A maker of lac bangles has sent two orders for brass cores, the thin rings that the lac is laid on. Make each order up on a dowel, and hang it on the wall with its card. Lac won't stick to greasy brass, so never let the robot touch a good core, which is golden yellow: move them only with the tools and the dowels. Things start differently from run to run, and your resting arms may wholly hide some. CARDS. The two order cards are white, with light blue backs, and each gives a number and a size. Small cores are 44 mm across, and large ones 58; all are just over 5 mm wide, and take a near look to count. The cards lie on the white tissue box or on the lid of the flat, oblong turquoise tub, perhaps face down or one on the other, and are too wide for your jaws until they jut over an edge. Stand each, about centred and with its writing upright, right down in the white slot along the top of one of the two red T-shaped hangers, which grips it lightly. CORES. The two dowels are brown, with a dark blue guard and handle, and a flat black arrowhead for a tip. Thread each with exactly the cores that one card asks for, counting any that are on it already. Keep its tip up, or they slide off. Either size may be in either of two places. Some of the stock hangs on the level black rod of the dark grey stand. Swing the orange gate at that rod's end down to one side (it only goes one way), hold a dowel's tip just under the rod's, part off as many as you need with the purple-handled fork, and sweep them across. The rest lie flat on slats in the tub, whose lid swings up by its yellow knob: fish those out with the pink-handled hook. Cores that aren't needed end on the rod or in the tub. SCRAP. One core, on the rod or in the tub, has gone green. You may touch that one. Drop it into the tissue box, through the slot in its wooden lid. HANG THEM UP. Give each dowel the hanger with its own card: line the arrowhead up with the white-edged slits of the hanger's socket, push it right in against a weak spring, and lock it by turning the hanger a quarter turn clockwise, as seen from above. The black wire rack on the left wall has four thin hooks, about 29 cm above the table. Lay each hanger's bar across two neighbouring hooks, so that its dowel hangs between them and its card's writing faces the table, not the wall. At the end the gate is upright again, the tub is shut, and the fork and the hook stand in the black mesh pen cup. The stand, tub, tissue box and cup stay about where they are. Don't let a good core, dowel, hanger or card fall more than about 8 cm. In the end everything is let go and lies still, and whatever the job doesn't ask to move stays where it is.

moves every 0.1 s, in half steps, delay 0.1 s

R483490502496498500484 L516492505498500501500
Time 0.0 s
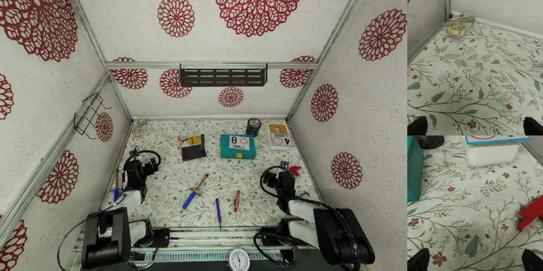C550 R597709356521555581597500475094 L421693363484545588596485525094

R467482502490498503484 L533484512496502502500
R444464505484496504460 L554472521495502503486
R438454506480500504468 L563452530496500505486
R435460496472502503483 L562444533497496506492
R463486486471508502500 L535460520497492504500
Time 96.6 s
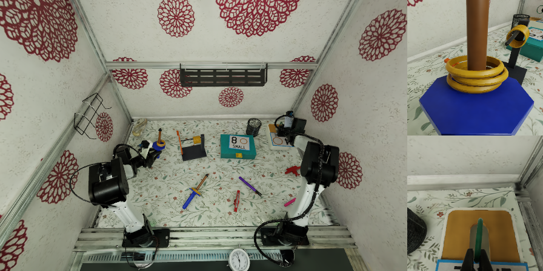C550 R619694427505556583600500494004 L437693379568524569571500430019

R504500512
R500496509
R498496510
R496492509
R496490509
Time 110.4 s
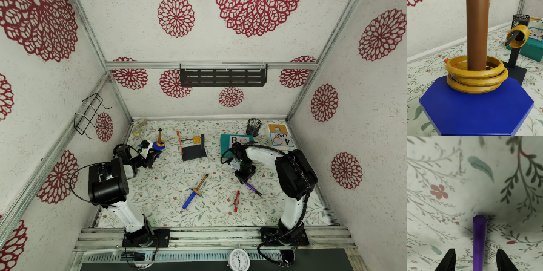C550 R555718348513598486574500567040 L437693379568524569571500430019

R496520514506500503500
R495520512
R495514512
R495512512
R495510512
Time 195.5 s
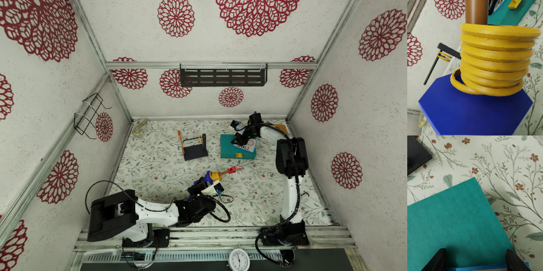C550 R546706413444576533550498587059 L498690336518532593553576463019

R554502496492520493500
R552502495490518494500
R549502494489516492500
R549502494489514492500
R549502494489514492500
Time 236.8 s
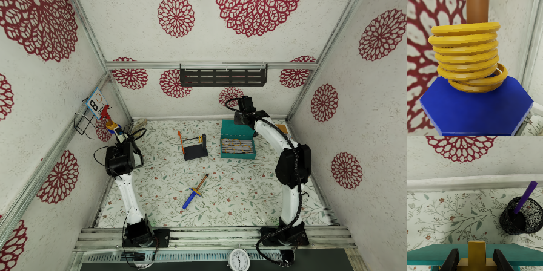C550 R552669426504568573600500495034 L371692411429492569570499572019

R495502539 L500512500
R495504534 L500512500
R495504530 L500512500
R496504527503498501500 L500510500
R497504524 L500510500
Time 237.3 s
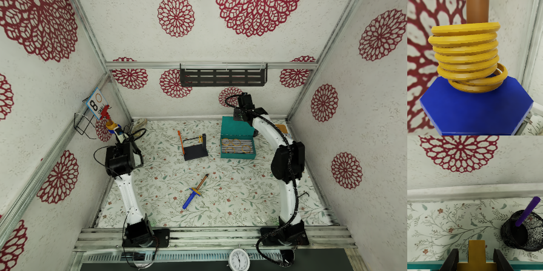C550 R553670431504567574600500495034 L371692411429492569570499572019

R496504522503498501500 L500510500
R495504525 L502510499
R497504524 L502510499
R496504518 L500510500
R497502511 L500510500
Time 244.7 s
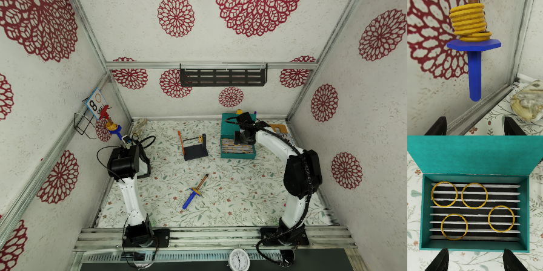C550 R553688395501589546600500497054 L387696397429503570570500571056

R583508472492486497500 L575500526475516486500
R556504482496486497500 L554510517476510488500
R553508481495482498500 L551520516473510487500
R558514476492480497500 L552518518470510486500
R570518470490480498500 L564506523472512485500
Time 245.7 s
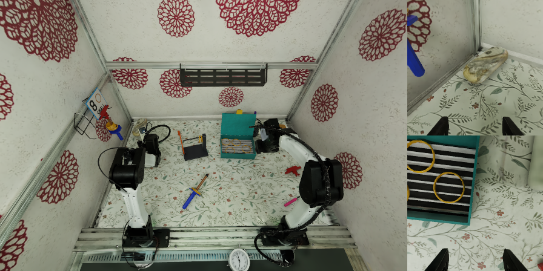C550 R581693383500594535600498506054 L411697405445532577582505557052

R557514470490480498500 L559498517477512487500
R557516467490478498500 L560502516475512486500
R567522460486478499500 L571500519472516485500
R558518465487482498500 L562496515477514487500
R554518465488480499496 L561498513475514486500
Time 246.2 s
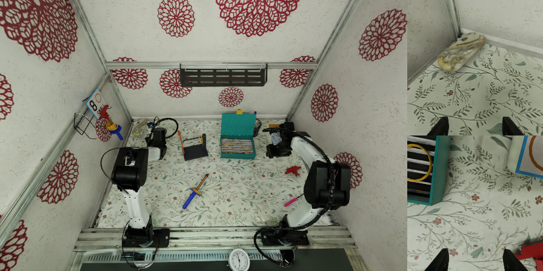C550 R595696377499596529599497512054 L423697409454546576587505549052

R555520462488478499500 L562502510472514485500
R567524456486478499500 L572500516471516484500
R556520464488482499500 L562506510476512488500
R554522465487480500500 L564522505471514488495
R555526462485478501500 L563536503464514487495
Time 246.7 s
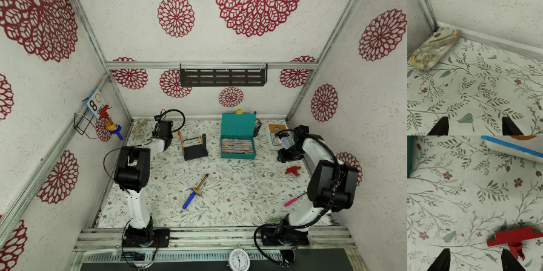C550 R609699371500597523598496519051 L436692414466557575592502540050

R567532456483478502500 L573538509461516487500
R556532464483482502500 L561530504468514490500
R547532469483480502500 L558530499469512489500
R539528475486480503500 L551532494469512492500
R542524478488482502500 L547530500470510491500
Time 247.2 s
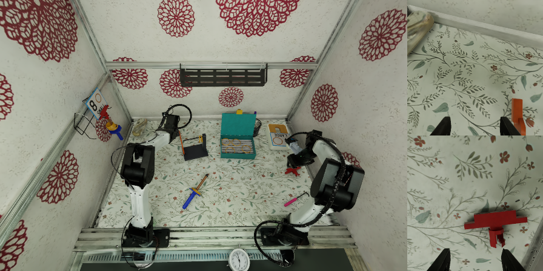C550 R620702364499599516596497526051 L447694418477569568595500532048

R543520479490486503500 L544526497473510492500
R535518484490486503500 L537526494477508494500
R525516487490486503500 L532526492479508495500
R518514491490488503500 L523524492482506496500
R516514492493490504500 L521522493483506498500
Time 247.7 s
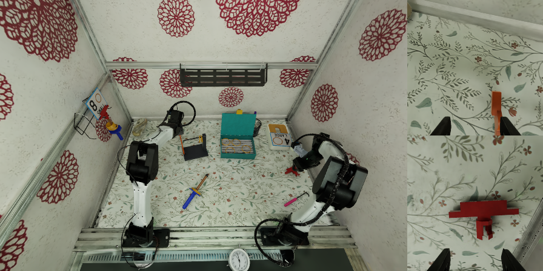C550 R626704361499599513595497530051 L453694419483576563596499528048

R518514491493492504500 L522518495485504497500
R518514491492494502500 L524516499485504497500
R518516491490494503500 L526516498485506497500
R516514492492494502500 L522518495486506499500
R513514491493494504500 L516520492488504499500
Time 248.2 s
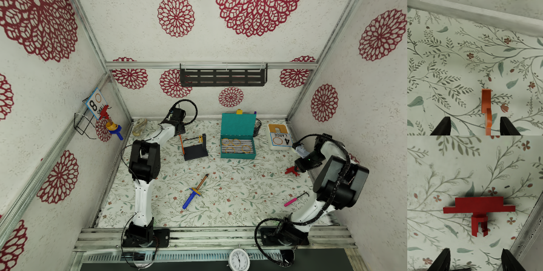C550 R628704360499599512595497532051 L456694420486579560597497525048

R510512493493496504500 L509520491488502499500
R506512495493496504500 L508518494491502500500
R504512495493496504500 L506516495491502500500
R505512497493496504500 L507514496493502499500
R504512495495498503500 L504512495494500501500
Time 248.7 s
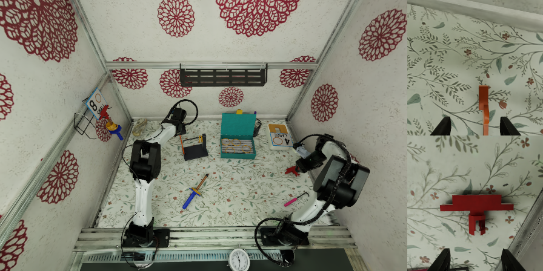C550 R630705359498599511594498534051 L457696419487580558597498524048

R503506496 L504508495
L502504499
L500500500
hold
hold
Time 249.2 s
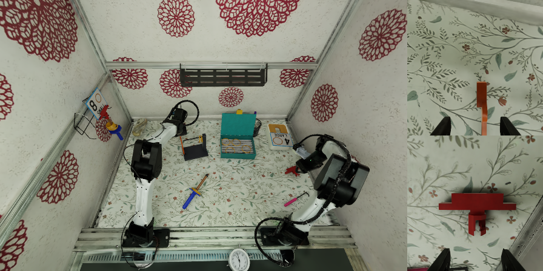C550 R630706359497600509594500534051 L458697419487582556597498524048

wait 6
R501508502 L496508509
R499518503 L494518514
R499534503 L493536529
R499546503 L492544536
R496552500 L494542539
R495538498 L492522531
R496534500 L490508528
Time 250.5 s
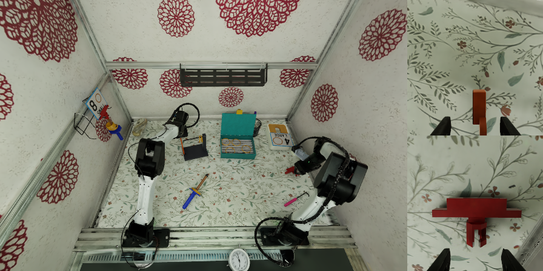C550 R630711359496600508594500534051 L459706422487583554597499525048

R496532502 L492500527506502499500
R496536500 L493502526506504499500
R493536499 L493508522
R493532499 L493512517
R493528499 L495510516
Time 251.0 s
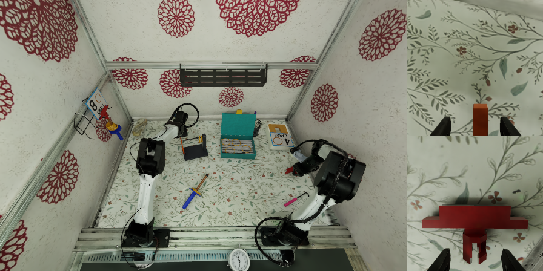C550 R631716360497600509594500534051 L458708425487582555597499525048

R494528497 L498504517
R493530495 L497498515
R493526495 L498496513
R491520496 L498496513
R493514495 L497496511
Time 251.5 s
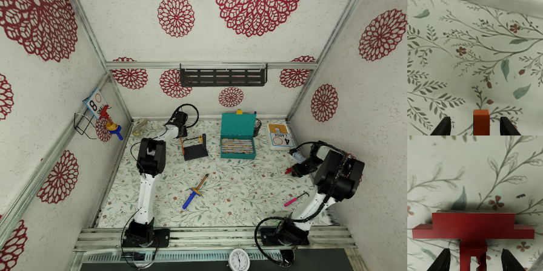C550 R631719360497600509594500534051 L457709425486582555597499525048

R493512495 L497496511
R492512493 L497498508
R491512491 L500500504
R492510493 L504502503
R495504496 L503502501
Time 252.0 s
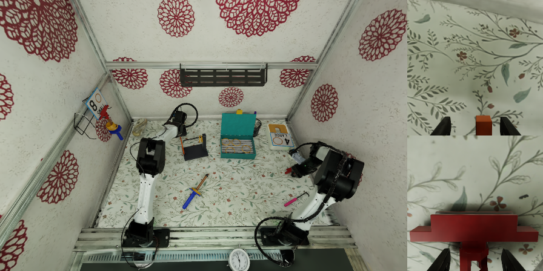C550 R630721360497600509594500534051 L457709427488582556597498524048

hold
hold
hold
R498500501500498500463 L500498500500500500464
R498500501500498500463 L500498500500500500464
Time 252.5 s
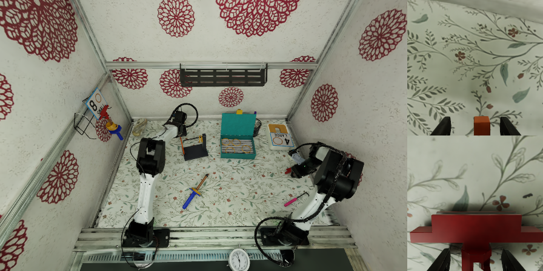C550 R630721359497600509594500534042 L457709427488582556597498523039

R500500500500498500480 L500500500500500500481
R500500500500498500490 L495500498
R500500500500498500490 L495500498
R500500500500500500490 L495500498
L495500498
L495500498
L495500498
L495500498
L495500498
L495500498
R499494498500492500490 L494478492502498504500
R500488500500484500490 L494456485506496503500
R499482498500472500490 L496430471512496505500
R500474500500462500490 L500406457517496507500
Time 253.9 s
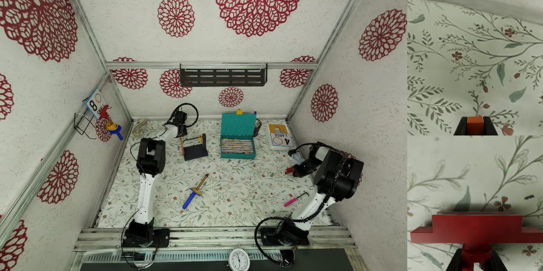C550 R630721359497600508592500538025 L458708427489580558597497523015

R502472504500464500490 L501402454516498505500
R503474505502460499490 L505400445514500506500
R503480505502456499490 L508410437514500506500
R501484502503460501490 L506426443513500507500
R501486502503458501490 L509428432514500506500
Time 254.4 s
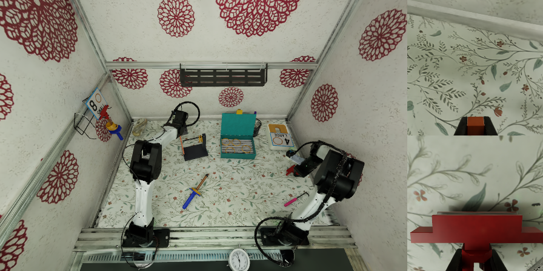C550 R630719359496600507583499556025 L459694420486574566597497524014

R502488504501456502490 L510432425515500508500
R500490504501460502490 L509440427513500507500
R501490506502458504490 L510448420513502507500
R501490502502458504490 L510456420514500506500
R501490502502460504490 L509460423514500506500
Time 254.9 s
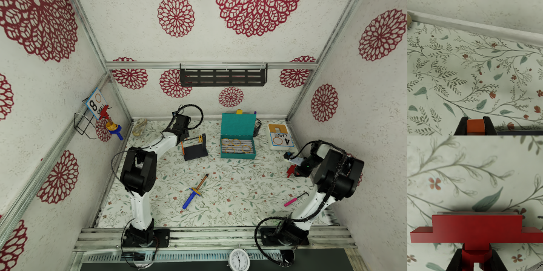C550 R630718359495600505567499574025 L463685408485567573597497523014

R499490503502458504490 L507468428510500506500
R499490503502460504490 L504476439509498504500
R499490503502462504490 L502480444509498504500
R498490501502472504490 L499482455506498503500
R498492501500470504490 L496484459505498502500
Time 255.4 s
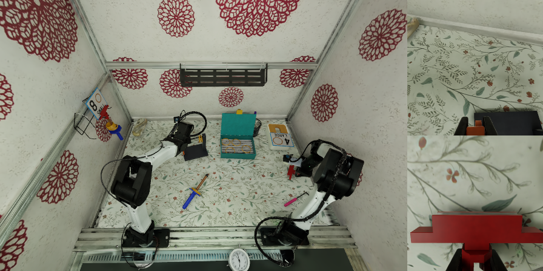C550 R630718359494600504547499588025 L466682397484561577598498522014

R498494501500470504490 L497486463505498502500
R499496503500468504490 L496486462505498502500
R498496501500470504490 L495486464
R498500501500466504490 L494486467
R500504500502462504490 L492486472
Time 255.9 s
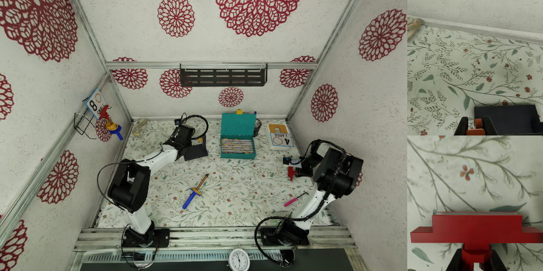C550 R630719359493600502533500594025 L467681394484560578598499522014

R500504500502466504490 L491486475
R500500500502474504490 L491486478
R501498502502480504490 L491486478
R501498502501486502490 L491486478
R501496502501490502490 L491486478
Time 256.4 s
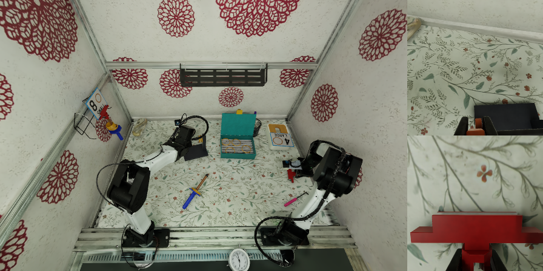C550 R629721358492600501517500599025 L467681393484560579598499521014

R501494502501494502490 L491486482
R503494501 L490488489
R501494502 L490490494
R501494502 L492490497
R498496501 L494490501
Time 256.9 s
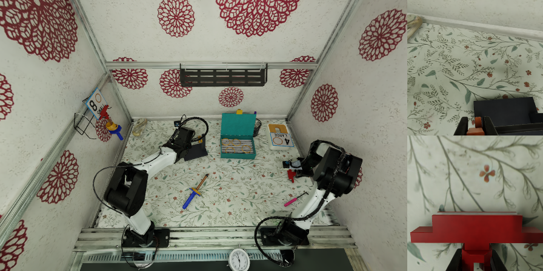C550 R630721359493600501514500599025 L467681391484560578598499521015

L495490503
R496500497 L496490505
L497492504
L497492504
L497492504
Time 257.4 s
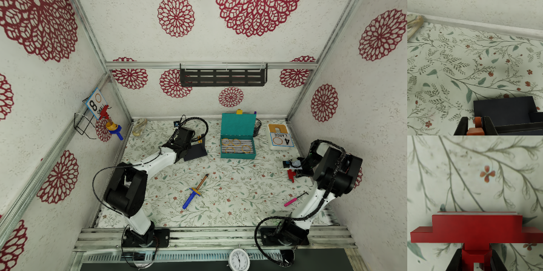C550 R629720359492600501513500599025 L466681390483560578598499522015

L497492504
L497492504
L497492504
L497492504
L497492504
L500492504
L500492504
L500492504
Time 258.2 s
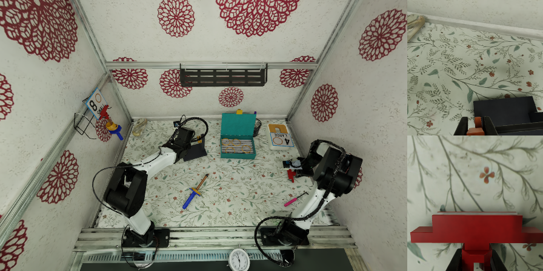C550 R629720359491600501513500599025 L466681390483560578597499522015

L500492504
L500492504
R502500499500500500522 L501492506
R502500499500500500522 L499492507
R500500500500500500516 L499492512
L499492514
L498494517
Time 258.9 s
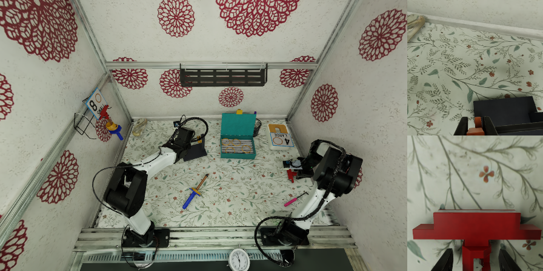C550 R629720359491600501514500599045 L466681390483560578597499522015

L497492520
L499492519
L503492519
R500488500500502500500 L508490519506502499507
R502476499500504500500 L508490519506502499500
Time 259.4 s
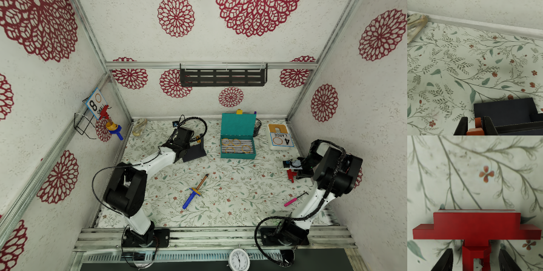C550 R629720359491600501514500599045 L465681390481561577597500524015

R502448499498508501500 L508490519506502499530
R504426498500512500500 L508490519506502499530
R503426496500514500500 L515504510500506496517
R500432491500512500500 L528536492488512495500
R481454476499504494495 L530550484482514496500
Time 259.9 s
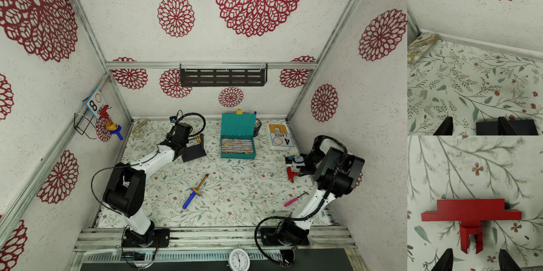C550 R630713360491600501517501599045 L462673395476552582596499529044

R466474466499496489495 L526550484482512496500
R449486446497486481490 L522548486482510496500
R443494439498478474493 L518544486485508497500
R450494447500476470500 L512538489487506498500
R460492446503474467500 L508522485490504498500
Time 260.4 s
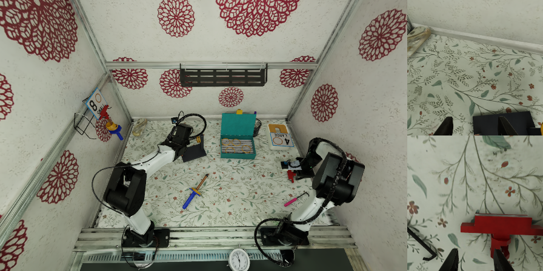C550 R621710350495600496511504599035 L464677394480556580597498525044

R468492444504474464500 L504502482
R475494443505474466500 L504488482
R477492440505472466500 L506470468
R483492437505472463500 L506452456506498499500
R487492441505474466500 L504442455508496498500
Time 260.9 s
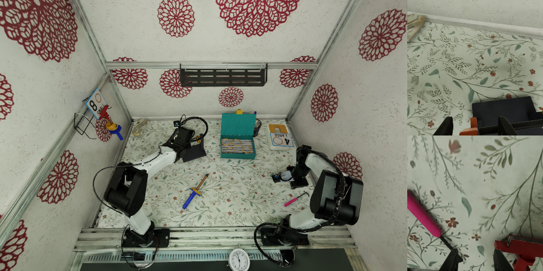C550 R611710338511599497494503600035 L466681390483561577598500522044

R491490437505472463500 L497438461511494499500
R496488432507470462500 L491448466509492500500
R500490439505474466500 L487462475505492502500
R506486443504478469500 L488472468502498504500
R510488445502480470500 L490476460497504504500
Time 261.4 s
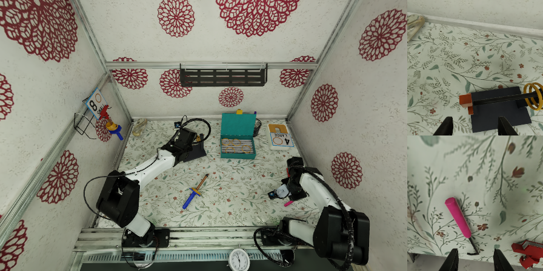C550 R606709325527596505477501597035 L469675383485561578598498520044

R510494454499484476500 L496482437491514505500
R511496469497490481500 L504486421487524505500
R515498485497496486500 L506490429487524505500
R511500492496496488500 L509500427483528507500
R510502493497498490500 L512510424481532508500
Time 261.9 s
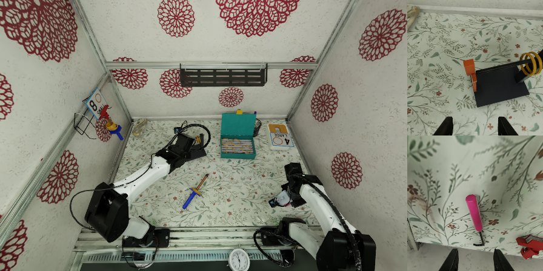C550 R606707320535593509471502596035 L470675371492567574599501510044

R510502493498498492500 L508512430483530507500
R508502494499498494500 L509514427483532507500
R507502496 L511514426482532505500
R504500500 L511516431482530505500
L511520426482530505500
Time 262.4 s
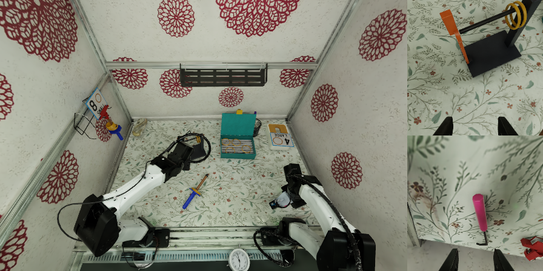C550 R608707318538592507469505595035 L472679357503577564599504491044

L512524424482532505500
L512522428483530507500
L512524428482530505500
L512528428482532505500
L507530428484530504500
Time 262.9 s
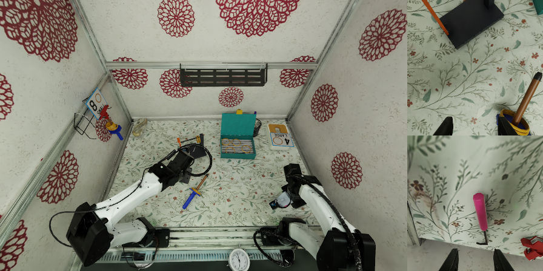C550 R608707318538592507469505595035 L475686343512585552596504471044

L507534428484530504500
L510534429484530504500
L511536431484530504500
L509532441486526503500
L508526451489522501500
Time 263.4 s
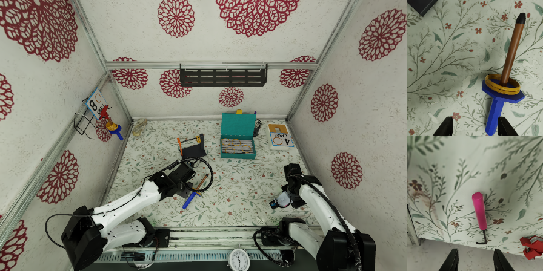C550 R608707319538592508469505595035 L477695328517592537588502453044

L505518463493518499500
L505512470495516498500
L505508479497512499500
L507504483499510498500
L506504486499510498500
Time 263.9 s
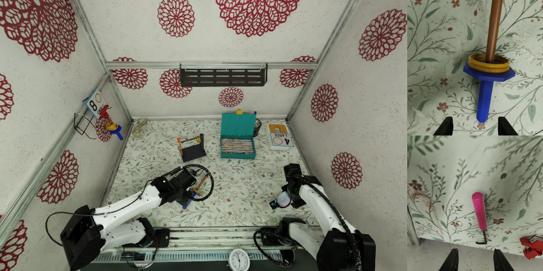C550 R608707319538592508469505595035 L478700321519594528583499445044

L503502489501508497500
L503502492501506497500
L504500491502508499500
L506498495504506498500
L505496497505506497500
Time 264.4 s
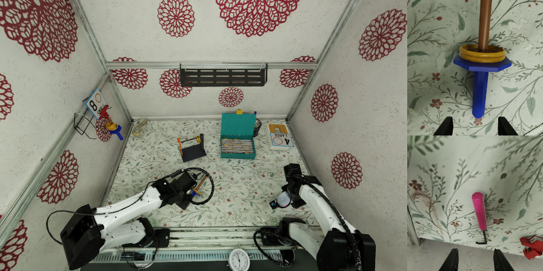C550 R608707319538592508469505595035 L478702318519595524581499442044

L504494503505504497500
L505490504504502495500
L506488508506502495500
L506488508506502495500
L505488509506502495500
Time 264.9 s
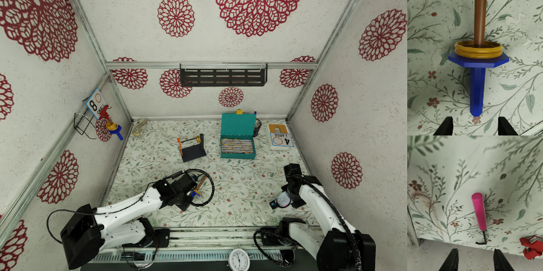C550 R608707319538592508469504595035 L478703317519595523581498441044

L504490507505502497500
L503494505
L502496504
L502498504
hold
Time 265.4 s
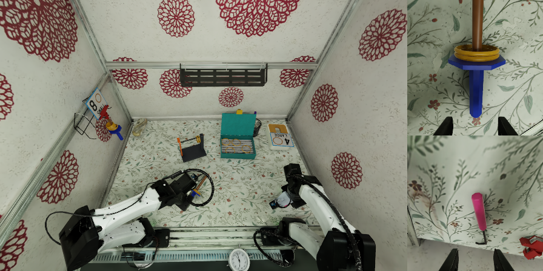C550 R608707319538592508469504595035 L478702317521595525580498440044

L503498501
L501498502
hold
R500508500 L502504504
R500518500 L505512504
R500538500 L509528509
R503554501 L511546512
R502554504 L509558513
R502544508501500497500 L509556513
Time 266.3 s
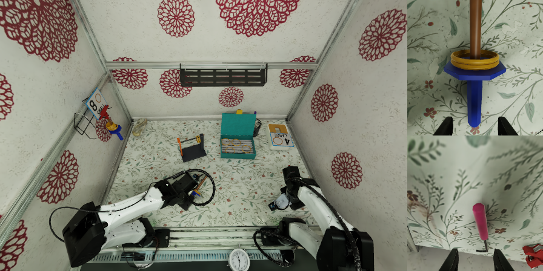C550 R608713318538592508469505595035 L480706318521595524580498439044

R502530512 L512544514
R504522512 L512534514
R505518509 L508528511
R503518505 L503526510
R504518503 L499526507
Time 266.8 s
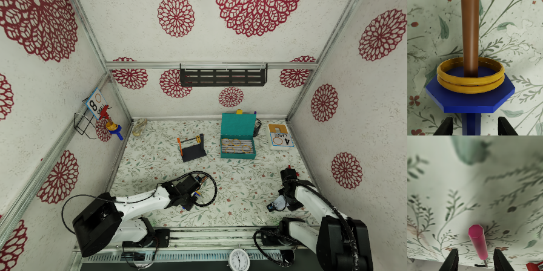C550 R608718319538592508469505595035 L482713320521595525579498439044

R503518501 L498526505
R503514501 L497524504
R504514498 L495518503
R504514500 L493514499
R504512498 L490512498
